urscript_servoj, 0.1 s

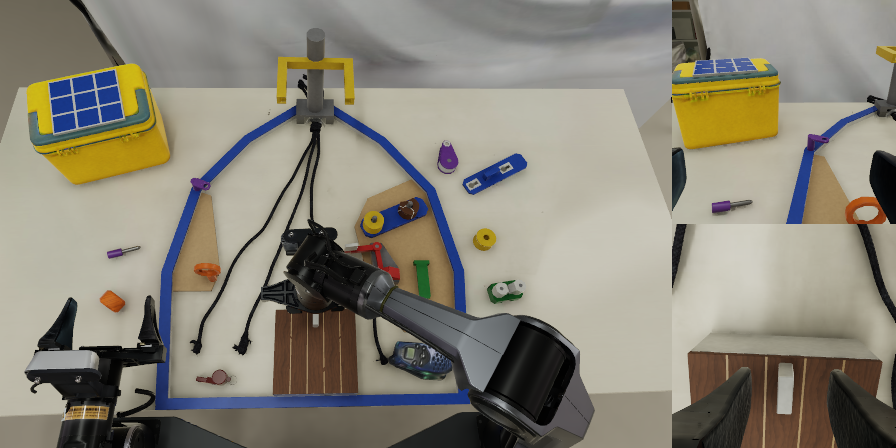R joints 53 109 -81 -2 65 55, 219 8 108, 7 -1 -100, 2 -100 1, 40. L joints 2 0 1 3 10 -2, 185 299 202, 100 4 -9, 3 -100 -3, 99. Camera 9 14 857, 42 -5 -90, -2 -100 5
servoj([0.9279, 1.8967, -1.4210, -0.0378, 1.1357, 0.9526]) # right
rq_move(152) # right
servoj([0.0268, 0.0051, 0.0255, 0.0481, 0.1791, -0.0355]) # left
rq_move(0) # left

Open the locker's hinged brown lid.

servoj([0.9576, 1.8747, -1.3912, -0.0187, 1.1416, 0.9796]) # right
rq_move(153) # right
